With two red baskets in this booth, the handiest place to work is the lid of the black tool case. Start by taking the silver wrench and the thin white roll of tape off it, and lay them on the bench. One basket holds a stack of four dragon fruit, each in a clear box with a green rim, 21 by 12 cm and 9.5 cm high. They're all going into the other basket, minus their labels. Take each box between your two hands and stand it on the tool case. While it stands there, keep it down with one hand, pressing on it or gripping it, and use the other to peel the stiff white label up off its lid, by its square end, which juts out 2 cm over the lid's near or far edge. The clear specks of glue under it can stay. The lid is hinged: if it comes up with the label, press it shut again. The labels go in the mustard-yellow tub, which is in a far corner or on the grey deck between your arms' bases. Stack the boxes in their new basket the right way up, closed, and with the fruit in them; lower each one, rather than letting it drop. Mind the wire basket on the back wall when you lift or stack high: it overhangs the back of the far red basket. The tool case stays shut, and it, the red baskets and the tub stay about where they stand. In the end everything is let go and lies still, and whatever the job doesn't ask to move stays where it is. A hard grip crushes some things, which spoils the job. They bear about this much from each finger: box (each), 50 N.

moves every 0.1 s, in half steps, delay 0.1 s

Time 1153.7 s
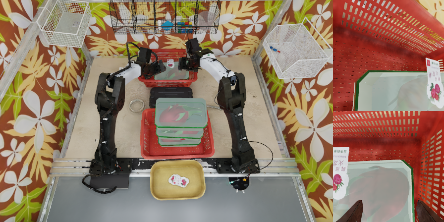C561 R522700436473583548596527508067 L484705434541574554585448506092

R447510489502488507500 L545504489502510494500
R438506483501486509500 L552498487503512491500
R430502481502484511500 L559492485503514491500
R425486483505484515500 L562480489506514489500
R418472485509482516500 L566466488509516488500
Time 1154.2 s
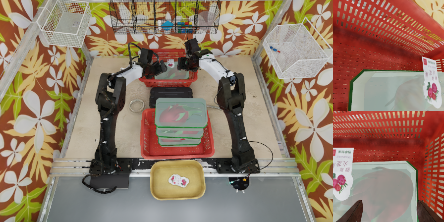C561 R520700436472582549596527509067 L486705434541573555585448506092

R417452488515484518500 L569450492514514486500
R415432494520484520500 L570432496518514485500
R415414494524484522500 L570416496523512485500
R413398493526484522500 L570402496525512484500
R414384490528486523500 L569388493527512484500
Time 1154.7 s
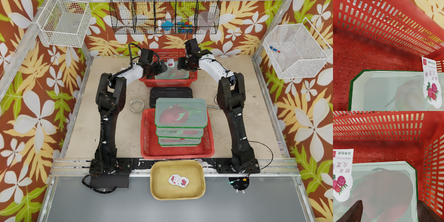C561 R520699437473581551596527509067 L486705435539572557585448507092

R415386488528484523500 L570388494525514484500
R415372488530486524500 L570376496528514483500
R415372488529484526500 L569376498528516481500
R414374490529484526500 L568378500527516480500
R414378490526482527500 L568382500527518480500
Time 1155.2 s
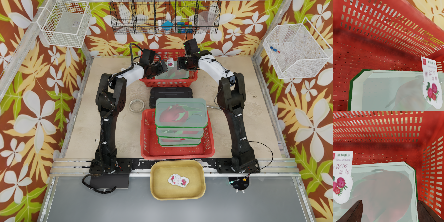C561 R520698437474580554596525509067 L486703434536572559586450508092

R415386488524482526500 L569388498525518479500
R415372488528484528500 L569376498528516481500
R415372488528484528500 L569376498529516479500
R417380488526484527500 L566382499527516480500
R418382487524484526500 L567386497527516480500
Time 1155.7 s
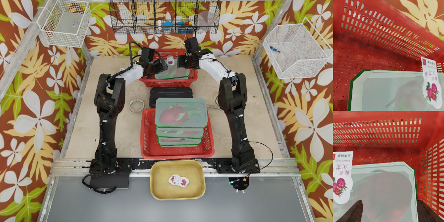C561 R520692438474578558596525509067 L486698434536570562586449507092

R418386485524484526500 L568388495527514480500
R419378483526484527500 L568380495528512481500
R419382483524484526500 L566384495527514480500
R418376480526484527500 L566378495528514481500
R416376479526484527500 L564378494528512481500
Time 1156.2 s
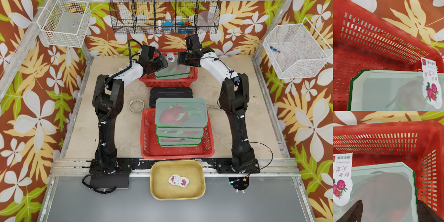C561 R520686438475575562596525509067 L486692434535567565586449507092

R417374478526484527500 L565374492526512482500
R418384478523482525500 L565384492524514481500
R417380476523482525500 L563382491524514481500
R419376472520482527500 L564376489524516481500
R420380475520482527500 L565380492524518481500
